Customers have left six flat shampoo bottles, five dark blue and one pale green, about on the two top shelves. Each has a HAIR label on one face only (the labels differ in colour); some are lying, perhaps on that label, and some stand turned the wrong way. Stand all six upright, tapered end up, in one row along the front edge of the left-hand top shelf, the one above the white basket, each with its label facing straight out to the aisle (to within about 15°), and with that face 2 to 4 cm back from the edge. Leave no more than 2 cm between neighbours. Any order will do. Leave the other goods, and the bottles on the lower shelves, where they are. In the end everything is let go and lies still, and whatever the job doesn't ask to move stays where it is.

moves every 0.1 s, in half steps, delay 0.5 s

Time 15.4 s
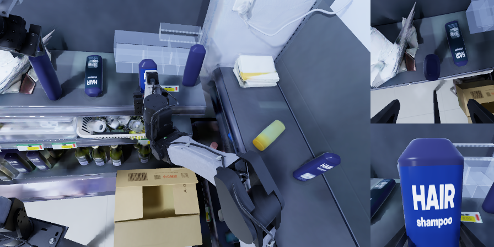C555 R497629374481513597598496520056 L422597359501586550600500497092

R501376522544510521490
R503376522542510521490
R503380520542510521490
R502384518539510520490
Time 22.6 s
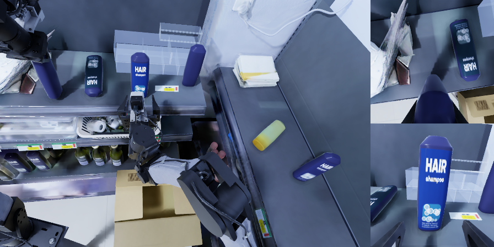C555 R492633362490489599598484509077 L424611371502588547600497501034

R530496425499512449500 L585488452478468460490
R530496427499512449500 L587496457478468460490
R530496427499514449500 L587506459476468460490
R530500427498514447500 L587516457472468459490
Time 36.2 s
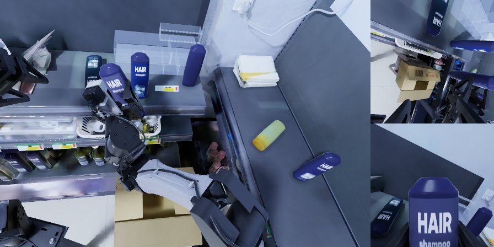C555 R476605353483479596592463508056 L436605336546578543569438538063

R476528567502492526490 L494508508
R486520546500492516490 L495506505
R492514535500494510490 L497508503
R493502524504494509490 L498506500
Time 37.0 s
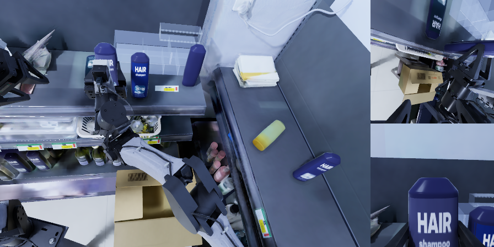C555 R468610372486470594599495513056 L435607337546578544571439535063

R497492513504494507490
R494490512506494507490
R495492513503494505490
R495492513503494505490
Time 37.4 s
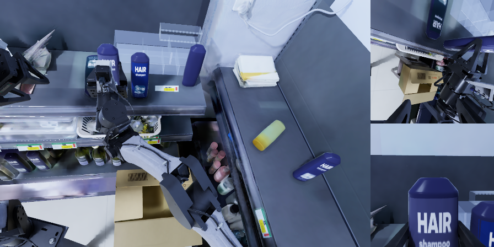C555 R468612376488468594599497512056 L435607338545578543571439535063

R494492508503494503490
R493488504503494503490
R490486502503492503490
R490484500503492503490
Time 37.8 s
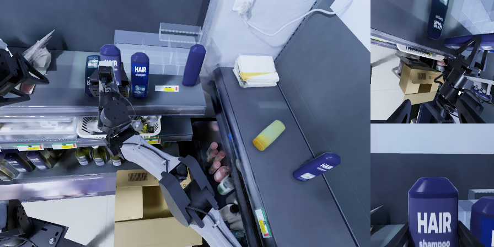C555 R469613378490466594599499511056 L434608338545578543571439536063

R490484500503492503490
R490486500503492503490
R492490500500494502490
R494498501
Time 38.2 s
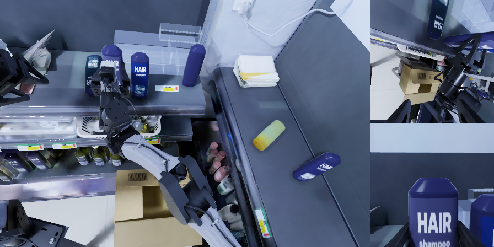C555 R470615379490466594600499510056 L434608338545578543571439536063

R496504501
hold
hold
hold
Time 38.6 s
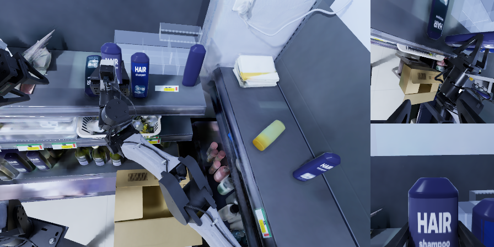C555 R469612379489464593599501512056 L434608338545578543571439536063

hold
R510508500
R516518498502502500490
R520524499
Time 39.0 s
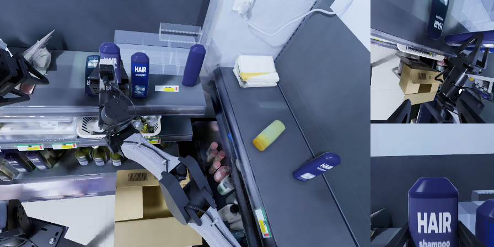C555 R468613379488465593599500513056 L434608338545578543571439536063

R522520497
R519508494507502505490
R514498491508502506490
R508496490508500506490
R506502490507500505490
R504510491
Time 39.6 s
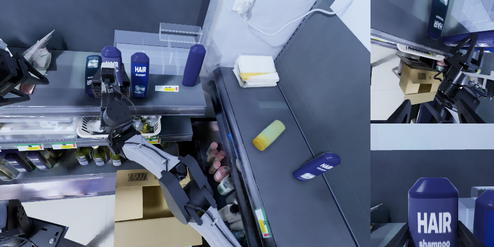C555 R470618380487468594599498513056 L434608338545578543571439536063

R503516493
R503520493
R501520496
R503516495
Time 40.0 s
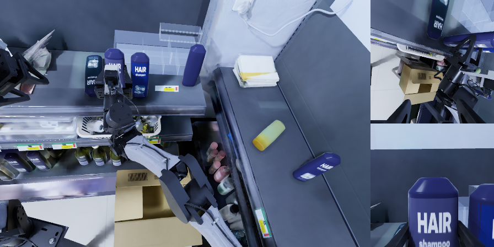C555 R471618380488465593599500512056 L434608338545578543571439536063

R503510493
R503508493
R503510493
R501510496
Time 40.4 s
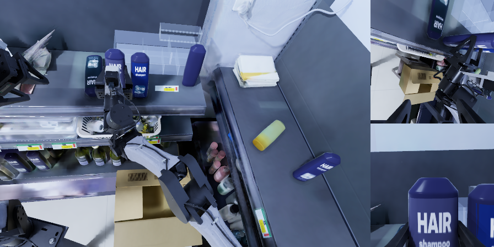C555 R471618379488465593599500513056 L434608338545578543571439536063

R500510498
R500510498
R500506498
hold
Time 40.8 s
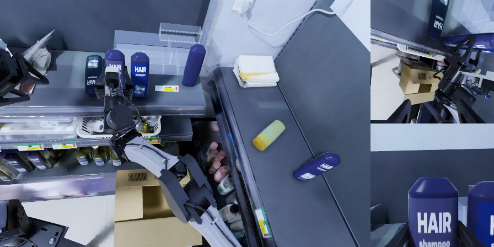C555 R471618379489464592599501513056 L434608338545578543571439536063

hold
hold
hold
hold
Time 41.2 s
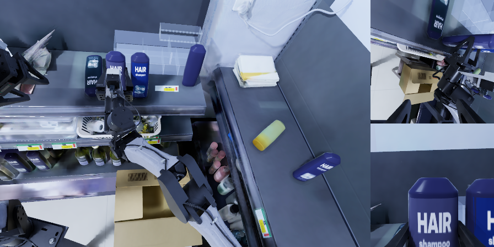C555 R472620379489464592599501513056 L434608337545578543571439536063

hold
R496498499500500498514 L502508528499504504500
R494498499500500500511 L504516554496506511500
R494498499498500500510 L508522580498510519500
R495506505495502497500 L508510597505510523500
R496520499492502494500 L503498604515510527500
R496526493490502494500 L500496609516508527500
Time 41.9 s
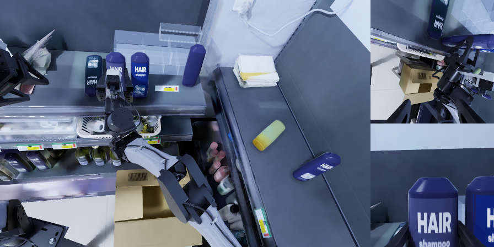C555 R472620379489464592599501512056 L434608338545578542571440536063

R498534484490502492500 L503500610516508527500
R499534476488504492500 L505504610516508527500
R499518467490504494500 L505506610518508527500
R501496461493504497500 L505504610518508527500
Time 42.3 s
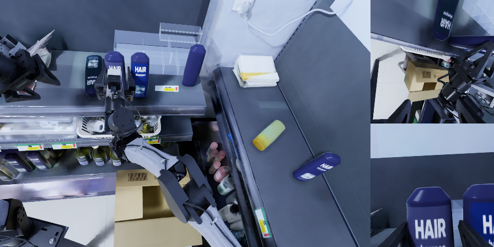C555 R472617378489459591599503513066 L436616347542585531577448537063

R505484458494506501500 L507504611518508527500
R509484461495506503500 L507506611518510527500
R513486460492506510500 L511510608519510528500
R519490457488506517500 L511512608519510528500
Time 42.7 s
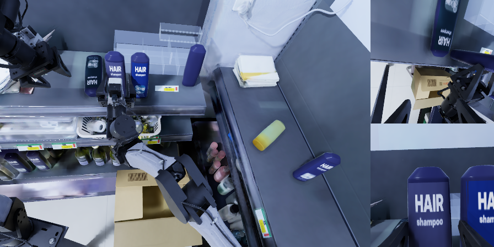C555 R472626375487462592599500514066 L438620360534590529584458534063

R524484453482504531500 L514512607519512528500
R528472451479500544500 L516512607521512528500
R532464450478498554500 L521516602519512530500
R536462451477498559500 L526518595519512530500
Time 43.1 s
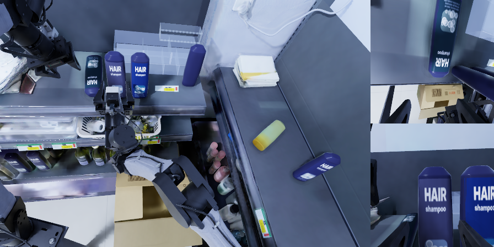C555 R472625368485461591599501516066 L439625374525593528589466530063

R538468450475496559500 L520506571518510525500
R538478450474496557500 L510496543514508517500
R537484448474496557500 L500484529513506511500
R537486446474496557500 L498478527514504509500
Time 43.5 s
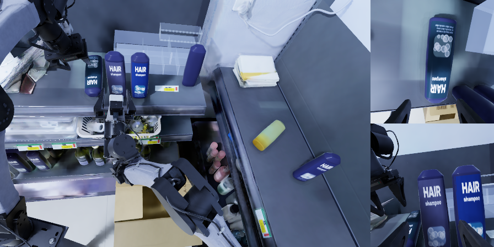C555 R475623359489464593597515518066 L442631387516594530593475526063

R538488444472496558500 L500480525514504507500
R538488444472496556500 L501486520510504506500
R539492446471496554500 L503486520509504504500
R537498448471498552500 L502490518509504502500
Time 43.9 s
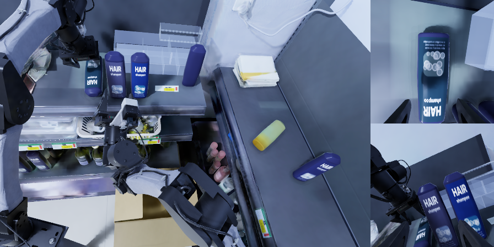C555 R479616350493468594588543521066 L445634393511594531596482522063

R535506447470498548500 L502498510
R535512447471496546500 L503502505
R536514444471496546500 L503502503
R538512444471498546500 L502504502
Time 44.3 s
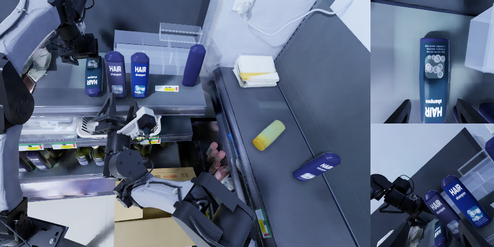C555 R485609341496472596568569523066 L445632395509593534596483521063

R538512442471498544500 L502504500
R539514440473498543500 L502506498
R538520444474498539500 L501506496
R536524451475500533500 L501506496
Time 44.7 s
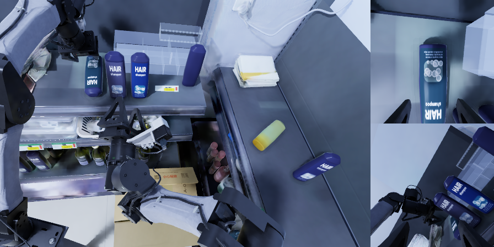C555 R490604331497478597544587521066 L444631396508593536597484519063

R530530460477502524500 L501504496
R523536474480504511500
R522538479481506504500
R520538481482506500500
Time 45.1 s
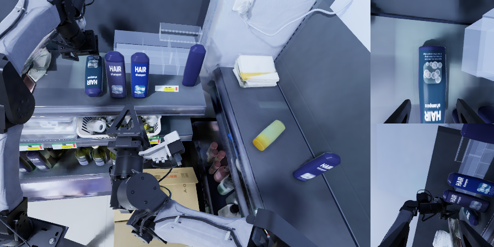C555 R495598322496483598516597518066 L444631397508593537597484519063

R522534479482506500500
R522530479484504500500
R522530481484506500500
R520534481485506497500
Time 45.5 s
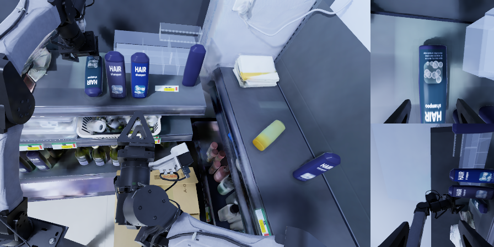C555 R497597317496486599498599514066 L444632396508593536597484519063

R520534481485506495500
R519536485484506493500
R516534490485506489500
R515534493487508487500
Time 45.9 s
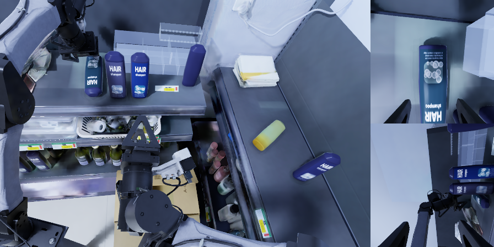C555 R499596314495487599490599512066 L444632396508593536597484519063

R513538495486508483500
R511538495488508482500
R511538495488508482500
R509534496490506484500
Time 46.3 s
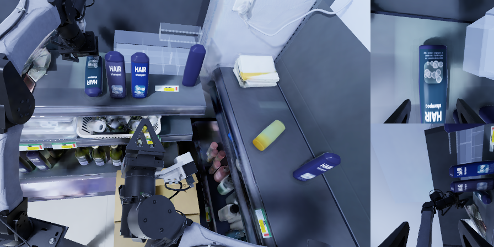C555 R500595312495488599484598511066 L444632396508593536597484519063

R506528499490504484500
R504520499493504487500
R500516500495502489500
R498512500496500493500
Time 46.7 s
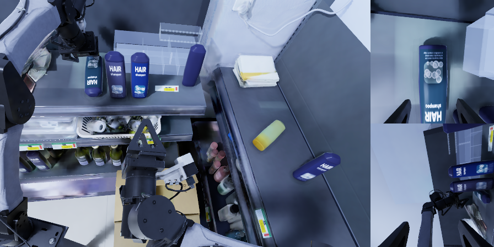C555 R500596312496490599484598509066 L444632396508593536597484519063

R496508501499500494500
R498504500
hold
hold
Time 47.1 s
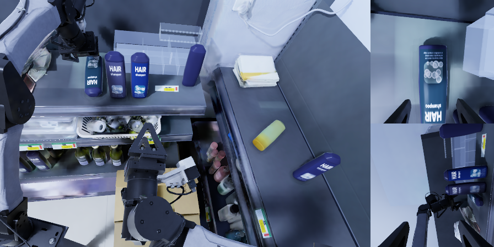C555 R502599311498493600488599506066 L444632396508593536597484519063

L502522508500498500524
L504544516500498500524
L505556523502498498513
L505552532505498497500
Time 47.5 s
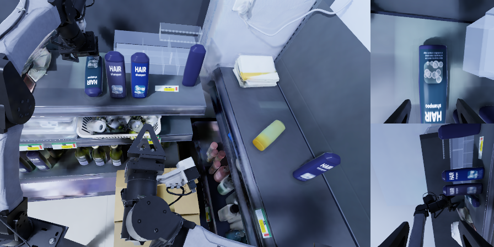C555 R501599311498494600490599506066 L444632396508593536597484519063

L506546536507498496500
L503534532506498499500
L503534530
L504536528
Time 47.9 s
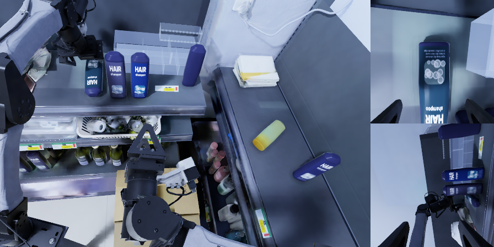C555 R501599311498494600491599506066 L445637396508594534597485519086

L504536526
L503538522
L503536520
L503536520
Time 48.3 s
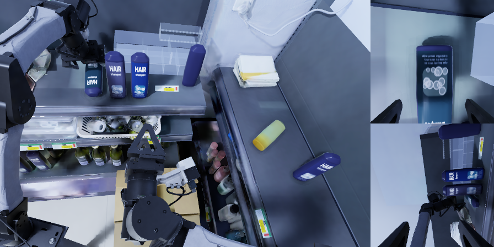C555 R501599311498494600491599506066 L445641398508593536597484519086

R498504500 L503538520
R498504500 L504536516
R498504500 L503530514
R498504500 L503524512
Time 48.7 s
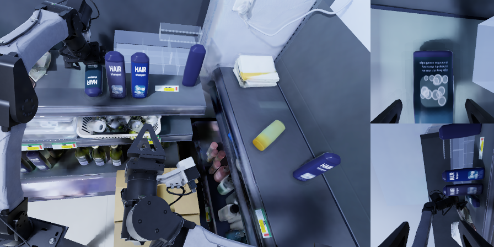C555 R501599311498494600491599506066 L445644400509593536597484519086

R498504500 L501520512
R498504500 L501520512
R498504500 L500520510
R498504500 L500518508
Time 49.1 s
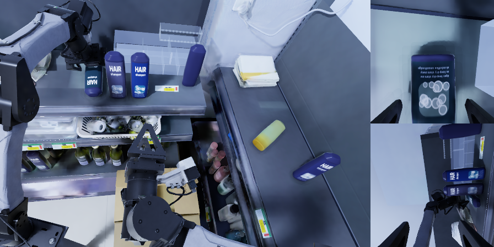C555 R501599311498494600490599506066 L446646401509593536597484519086

L499508506
L499500504
hold
hold
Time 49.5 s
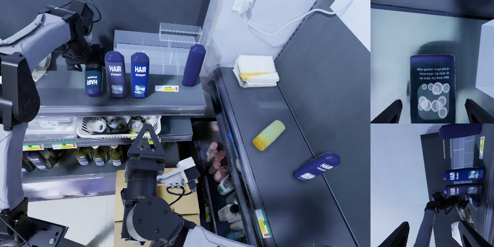C555 R501599311498494600491599506066 L446648402509593536597484519086

hold
hold
R500500516 L500498500500500500460
R501502533 L500498500500500500460
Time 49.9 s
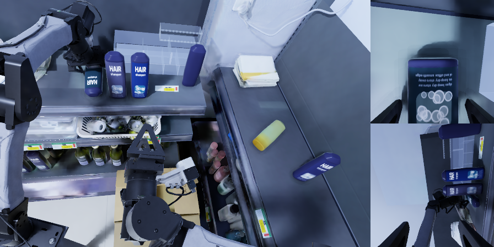C555 R501599311498494600491599506066 L446649403509593536597483520086

R500500545500500498500 L500498500500500500460
R500496553 L500498500500500498460
R495488540 L500498500500502500460
R489484525501494504500 L502498500500502500460
R487484513501494504500 L502472500
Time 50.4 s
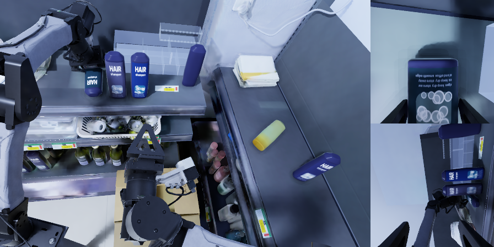C555 R501600312498494600492600506066 L446649403508593536597484520057

R488484511501494506500 L500444500
R490484510501496506500 L488422491502500498490
R492486510501496506500 L477402479505500495490
R494488510 L462396461506498490490
